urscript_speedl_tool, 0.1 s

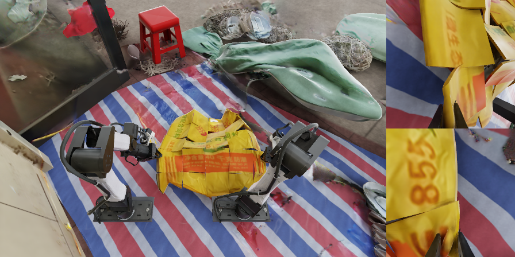R 346 889 427, -27 90 35, 94 33 -12, 18. L -151 878 430, 61 77 19, 79 -61 -6, 10. Camera 1020, 1 83 55, 100 -1 0

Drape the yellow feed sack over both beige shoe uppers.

speedl(in_tool([-0.017, 0.016, 0.045, 0.11, -0.02, 0.07]), a=5) # right
rq_move(255) # right
speedl(in_tool([-0.015, -0.029, 0.039, -0.06, 0.00, -0.03]), a=5) # left
rq_move(255) # left
